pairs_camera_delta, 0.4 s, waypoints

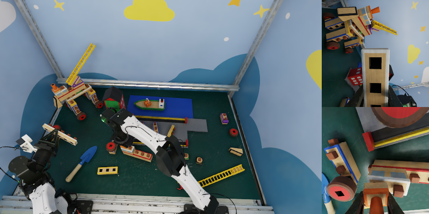R -187 192 877, -12 61 79, 94 33 -10, 30. L -463 116 763, 16 -79 59, 28 -54 -80, 31. Camera 901, 3 -62 -78

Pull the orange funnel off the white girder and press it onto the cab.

R: position x=+15 y=+7 z=+1 rotation rx=-1.3 ry=+2.3 rz=-2.4 grip=-30 | L: position x=+0 y=+0 z=+0 rotation rx=+0.0 ry=-0.1 rz=+0.0 grip=-31
